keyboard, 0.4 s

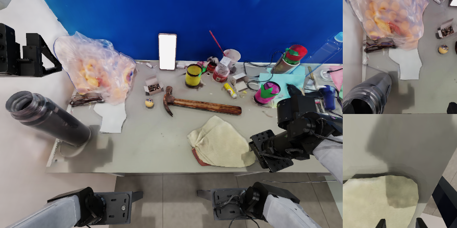R 279 479 91, 3 100 3, 32 2 -95, 32. L -268 216 208, 0 88 48, 100 -1 1, 95. Camera 542, 1 90 44, 100 -1 0

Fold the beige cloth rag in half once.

R> f2 s1 e2 x1
